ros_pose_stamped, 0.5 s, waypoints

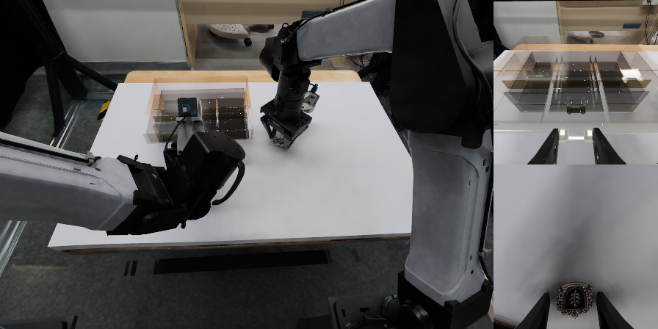R 394 -175 13, -1 1 -100, -76 -65 0, 48. L 330 14 89, 93 3 -37, 3 -100 -1, 35. Camera 8 -51 460, 57 -6 -82, -6 -100 3
right_pose: {position: {x: 0.3936, y: -0.1746, z: 0.0133}, orientation: {x: -0.908, y: 0.418, z: 0.006, w: 0.002}}
right_gripper: {position: 0.0483}
left_pose: {position: {x: 0.3301, y: 0.0141, z: 0.0891}, orientation: {x: -0.827, y: -0.008, z: -0.562, w: 0.013}}
left_gripper: {position: 0.0352}

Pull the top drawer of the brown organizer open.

right_gripper: {position: 0.0480}
left_pose: {position: {x: 0.3217, y: 0.0153, z: 0.0883}, orientation: {x: -0.833, y: -0.001, z: -0.553, w: 0.010}}
left_gripper: {position: 0.0329}
